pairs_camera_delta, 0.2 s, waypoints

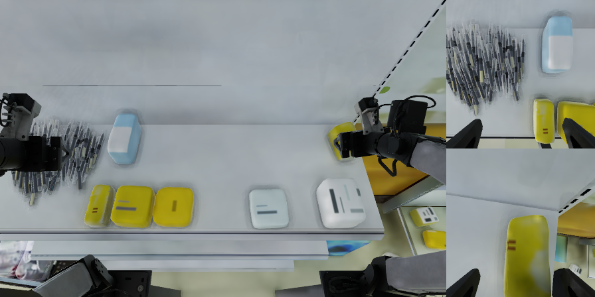R 368 -25 757, -11 -12 99, 99 -13 9, 89. L -387 11 582, 0 1 100, 100 0 0, 88. Camera 715, 0 -49 -87

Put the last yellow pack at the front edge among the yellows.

R: position x=+2 y=+11 z=+24 rotation rx=-0.8 ry=+0.0 rz=-0.1 grip=+1 | L: position x=+0 y=+0 z=+0 rotation rx=+0.1 ry=+0.2 rz=+0.2 grip=+1
